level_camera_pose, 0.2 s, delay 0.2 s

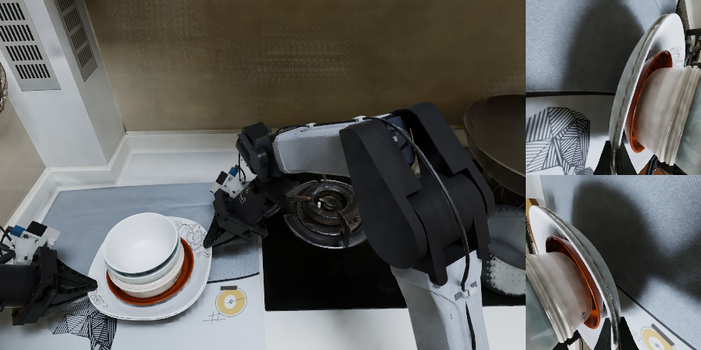R -100 505 397, -70 68 -22, 65 73 19, 8. L -286 503 311, 64 66 39, 63 -74 23, 7. Camera 569, -1 66 75, 100 2 0
R475626349430568478565573519008 L428626328564566539563426523007

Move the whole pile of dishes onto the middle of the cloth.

R463628360430568478565574518000 L418628339564567538562426525000
